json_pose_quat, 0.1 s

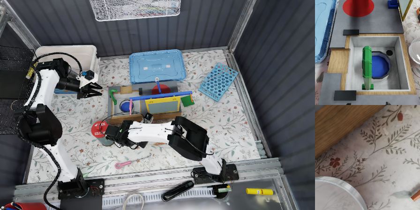R 212 11 45, 38 -24 -89, -60 -80 -4, 5. L 397 192 186, -1 -81 -58, -100 1 0, 30. Camera -91 -49 923, 46 -3 -89, -10 -99 -2
{"right": {"position": [0.212, 0.011, 0.045], "rotation": [0.053, 0.921, -0.313, 0.225], "gripper": 0.005}, "left": {"position": [0.397, 0.192, 0.186], "rotation": [0.324, 0.626, -0.632, 0.322], "gripper": 0.030}}

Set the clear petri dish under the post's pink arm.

{"right": {"position": [0.215, 0.001, 0.035], "rotation": [0.073, 0.915, -0.312, 0.244], "gripper": 0.000}, "left": {"rotation": [0.325, 0.626, -0.632, 0.322]}}
